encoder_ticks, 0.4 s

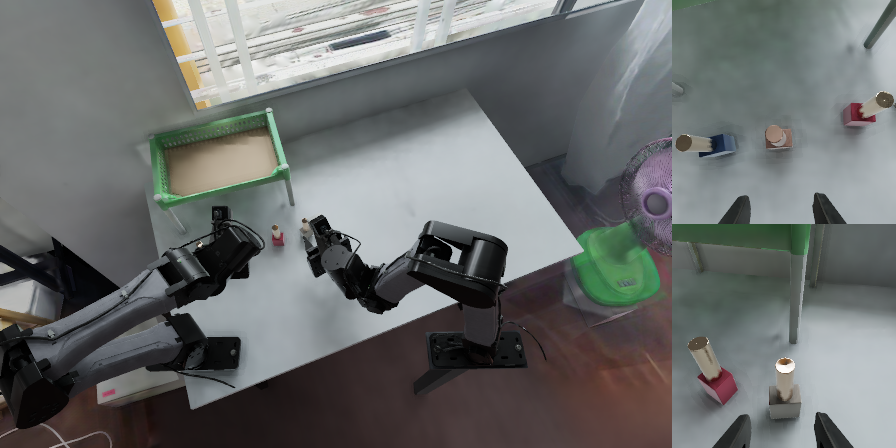R joints 66 108 35 51 32 12, 256 46 75, 81 49 -33, 52 -86 1, 41. L joints -50 49 35 -51 -31 -43, 194 225 126, 63 7 -78, 4 -100 -5, 40. Camera -175 -8 937, 47 0 -88, -2 -100 -1
2796,3277,2447,2630,2418,2179,41,1483,2603,2446,1469,1698,1553,40

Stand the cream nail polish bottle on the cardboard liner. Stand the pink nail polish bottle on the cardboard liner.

2796,3277,2447,2630,2418,2179,42,1535,2599,2402,1540,1719,1558,41
